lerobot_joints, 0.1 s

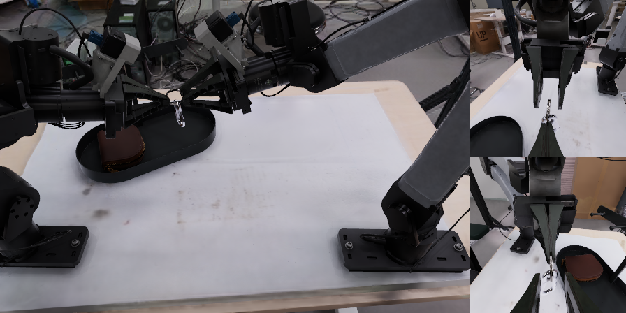R joints 43 84 40 21 -58 -21, 165 40 198, -23 95 -20, 97 24 2, 26. L joints -35 34 15 5 35 8, 152 82 194, 31 -93 -21, -95 -32 0, 2. Camera -326 -36 550, 71 0 -71, 1 -100 1
{"right_j1.pos": 43.2, "right_j2.pos": 83.8, "right_j3.pos": 39.9, "right_j4.pos": 21.3, "right_j5.pos": -58.5, "right_j6.pos": -20.6, "right_grip.pos": 28, "left_j1.pos": -35.4, "left_j2.pos": 33.8, "left_j3.pos": 14.8, "left_j4.pos": 4.6, "left_j5.pos": 34.7, "left_j6.pos": 8.3, "left_grip.pos": 2}

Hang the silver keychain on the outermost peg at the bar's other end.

{"right_j1.pos": 43.6, "right_j2.pos": 83.9, "right_j3.pos": 40.3, "right_j4.pos": 20.7, "right_j5.pos": -57.2, "right_j6.pos": -19.5, "right_grip.pos": 27, "left_j1.pos": -35.4, "left_j2.pos": 33.8, "left_j3.pos": 14.8, "left_j4.pos": 4.6, "left_j5.pos": 34.7, "left_j6.pos": 8.3, "left_grip.pos": 0}
